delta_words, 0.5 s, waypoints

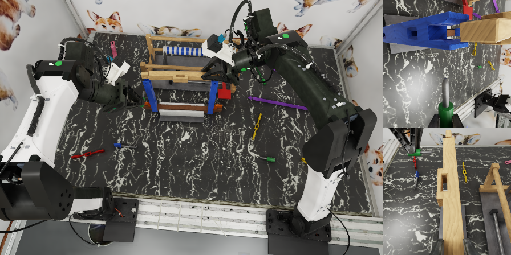R 45 552 413, -86 51 0, 0 -1 100, 18. L -149 585 335, 70 69 16, 71 -70 -7, 12. Camera 801, 1 92 40, 100 -1 0

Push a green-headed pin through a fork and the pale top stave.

R left 1 down 11 tipaway 1 close 18 L down 1 near 1 tipaway 0 close 12
